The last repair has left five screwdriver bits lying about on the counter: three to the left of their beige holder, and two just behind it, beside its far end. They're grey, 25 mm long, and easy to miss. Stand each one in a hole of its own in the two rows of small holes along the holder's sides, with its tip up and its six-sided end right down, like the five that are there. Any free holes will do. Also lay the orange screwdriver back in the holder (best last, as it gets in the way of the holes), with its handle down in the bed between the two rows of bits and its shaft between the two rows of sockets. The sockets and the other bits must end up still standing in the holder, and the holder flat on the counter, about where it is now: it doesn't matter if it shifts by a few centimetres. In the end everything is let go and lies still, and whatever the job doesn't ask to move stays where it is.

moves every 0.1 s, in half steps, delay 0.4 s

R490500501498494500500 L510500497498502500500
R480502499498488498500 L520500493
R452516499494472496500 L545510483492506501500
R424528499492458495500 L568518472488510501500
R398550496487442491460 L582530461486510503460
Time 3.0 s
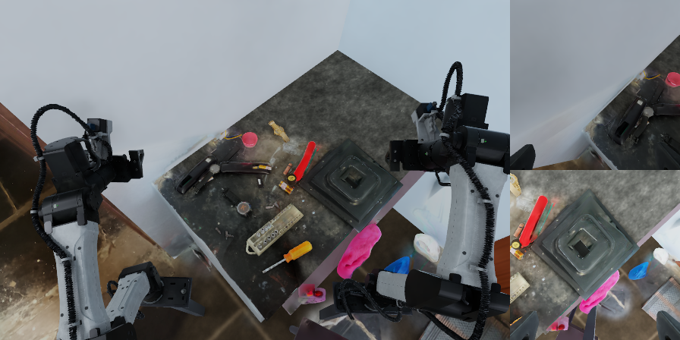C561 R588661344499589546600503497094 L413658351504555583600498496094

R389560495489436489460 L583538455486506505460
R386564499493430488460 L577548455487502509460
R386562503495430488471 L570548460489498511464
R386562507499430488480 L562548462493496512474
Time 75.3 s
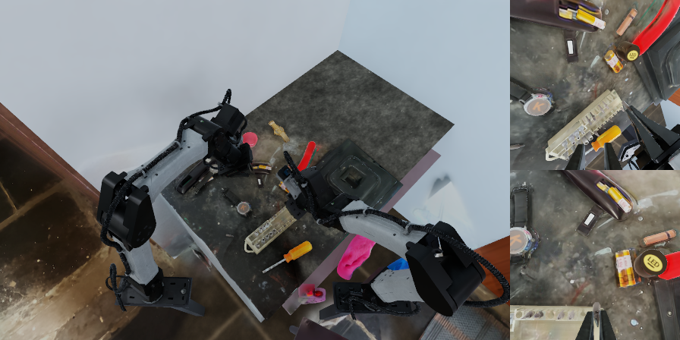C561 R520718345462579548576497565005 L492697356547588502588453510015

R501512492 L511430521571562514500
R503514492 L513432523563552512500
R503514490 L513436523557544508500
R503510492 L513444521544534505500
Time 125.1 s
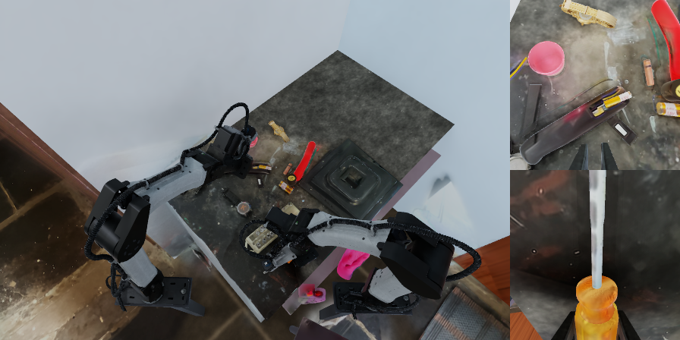C561 R525732304502600499451502587031 L488707374539576552582497443011

R487398549504490502490
R486400565504484502490
R485426583502478498490
R488456589500472494490
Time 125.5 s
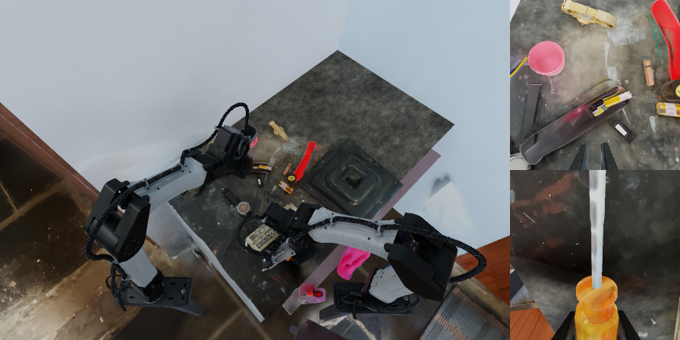C561 R524726306502600498452502587031 L488707374539576552582497443011

R489496583497472490490
R487516577500472494490
R489528553502476496490
R488532539504480500490
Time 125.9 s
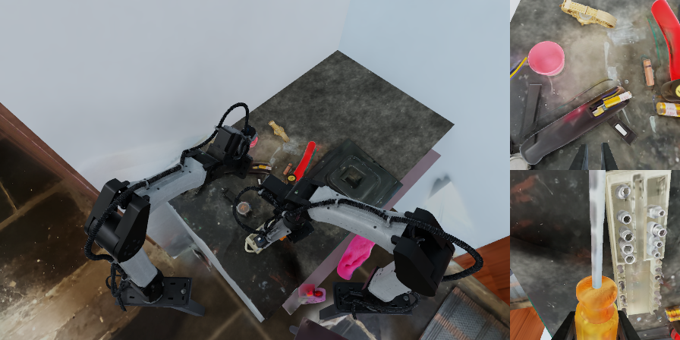C561 R519713319497600502448497585031 L488707374539576552582497443011

R486520529508486503490
R485514523508492503490
R491506517506496502490
R497504510
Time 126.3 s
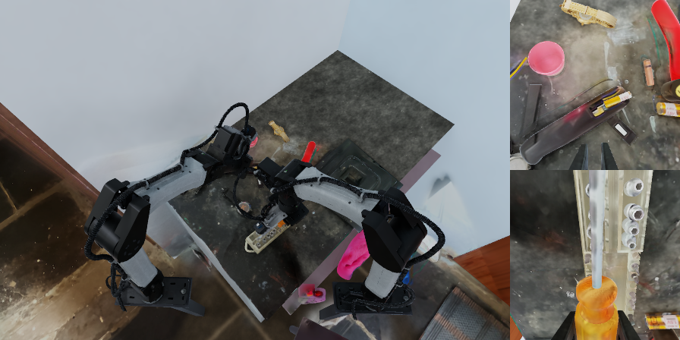C561 R518719329502600497439503579031 L488707374539576552582497443011

R499500508
R501498508
R501498508
R501498508
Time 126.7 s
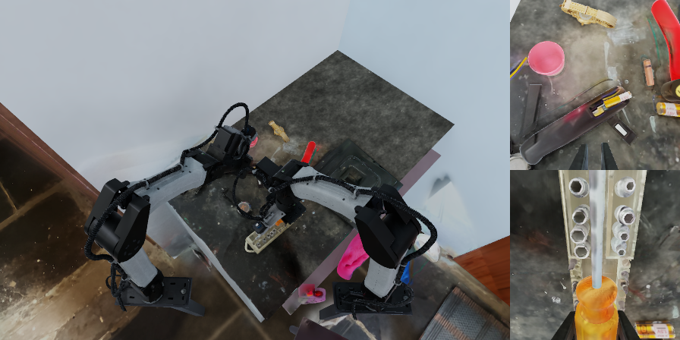C561 R517721331501600499436501576031 L488707374539576552582497443011

R501498508
R500498506
R500498506
R500498506
R500498506
R500498504
R500498504
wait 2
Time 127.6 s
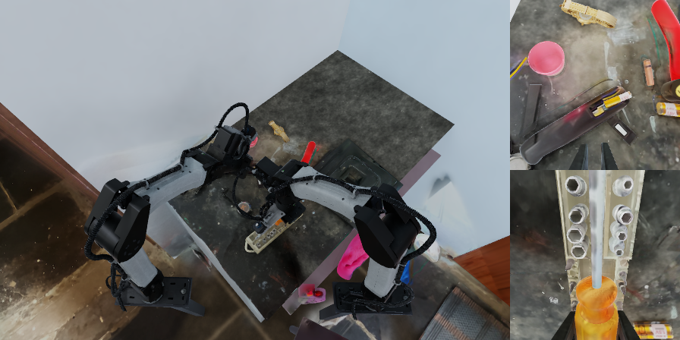C561 R516722331500600500435501576031 L488707374539576552582497443011

hold
hold
R500502502502502502490
R500506502
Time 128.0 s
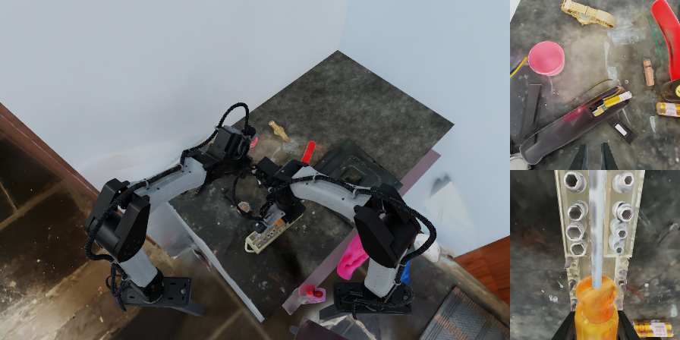C561 R517722332501600500435500576031 L488707374539576552582497443011

R502510500
R504516498
R508520494
R508522494
R508524494
R508526494
R509526491
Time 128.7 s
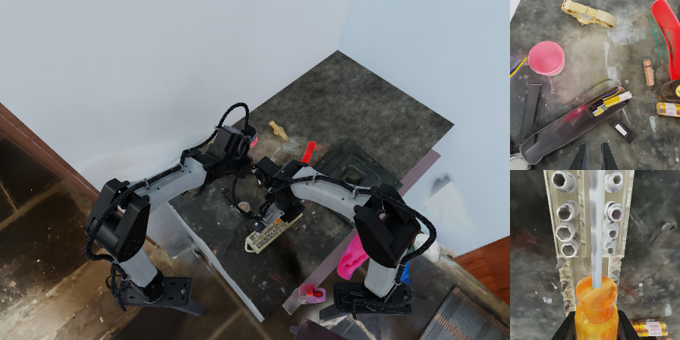C561 R516722333499600502435498576031 L488707374539576552582497443011

R509522491
R508518494
R508514494
R507512492
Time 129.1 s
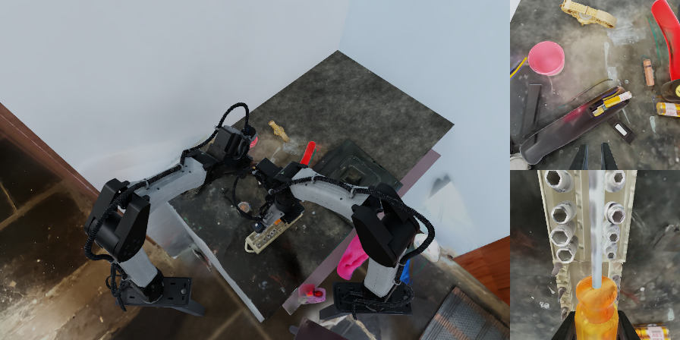C561 R516724333499600502435498576031 L488707374539576552582497443011

R509510491
R509510491
R507508492
R506506496
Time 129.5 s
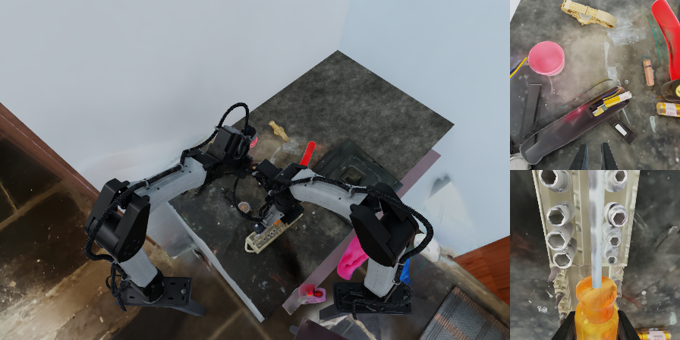C561 R516725333499600502435497576031 L488707374539576552582497443011

R502502498
hold
hold
hold
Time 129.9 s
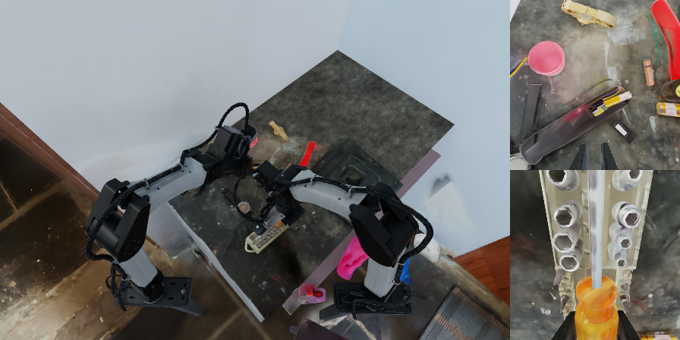C561 R517726332500600501435499576031 L488707374539576552582497443011

R500500500500502502514
R500500500500502502506
hold
R502500496
hold
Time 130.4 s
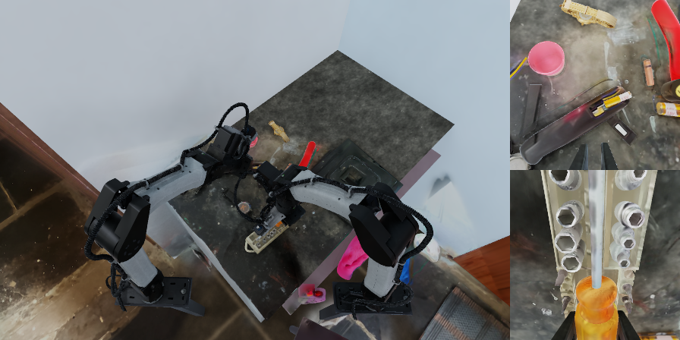C561 R517727332500600501435499576032 L488707374539576552582497443011

hold
R502498496
R502498496
R502496496
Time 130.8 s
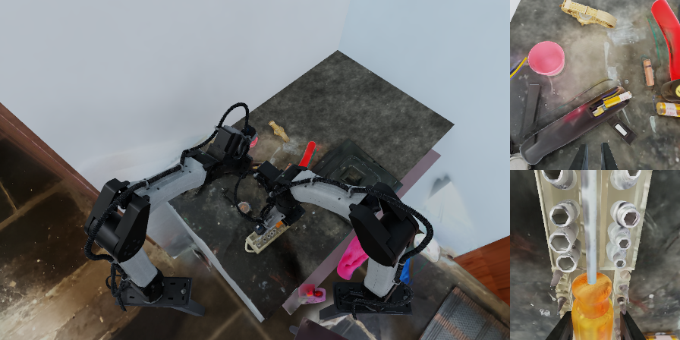C561 R517727332500600502436498577037 L488707374539576552582497443011

R502492498
R500488498
R500478498
R500468498
R500450498
R500432498
R500410498500500502523
R498396500500500502523
R500392498500500502513
R504398496
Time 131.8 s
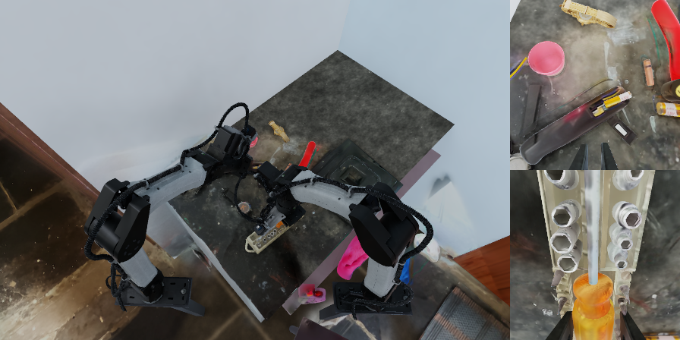C561 R517726332501600501436500577037 L488707374539576552582497443011

R509416489
R509430489
R507448490
R506458494
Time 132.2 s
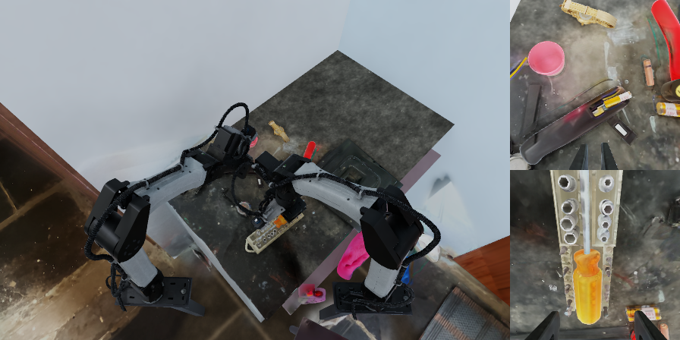C561 R516715333500600502436498577059 L488707374539576552582497443011

R504466494
R500466498
R498466500
R496466500502500506500
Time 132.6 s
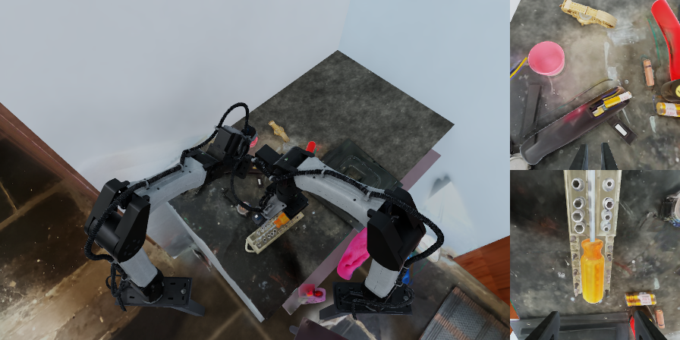C561 R517709332501600500436500577059 L488707374539576552582497443011

R496472500502500506500
R498482498
R500494496
hold
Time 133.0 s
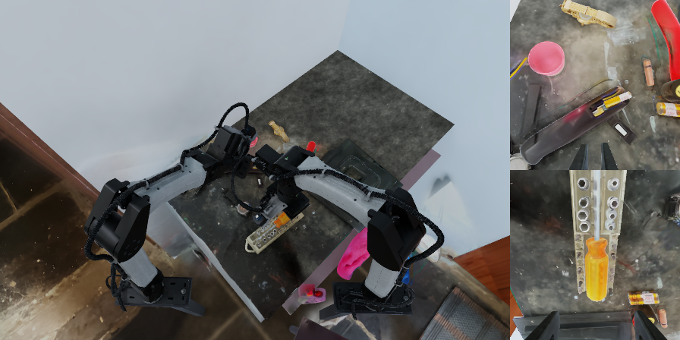C561 R517707332502600500436501577059 L488707374539576552582497443011

hold
hold
hold
hold
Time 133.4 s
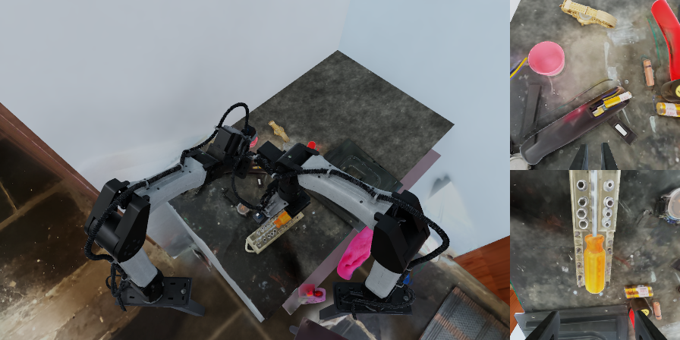C561 R517704332500600501436499577059 L488707374539576552582497443011

hold
hold
hold
hold
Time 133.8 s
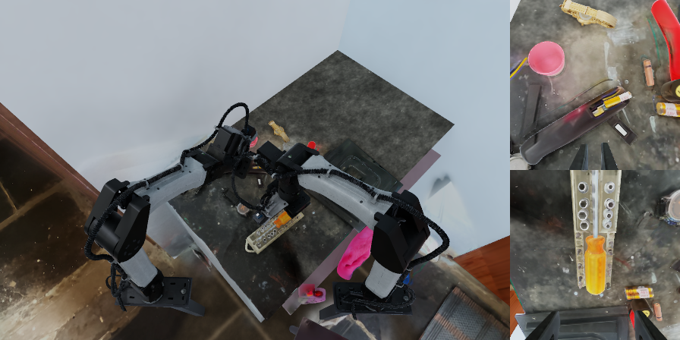C561 R517704332500600501437499577059 L488707374539576552582497443011

hold
hold
hold
hold
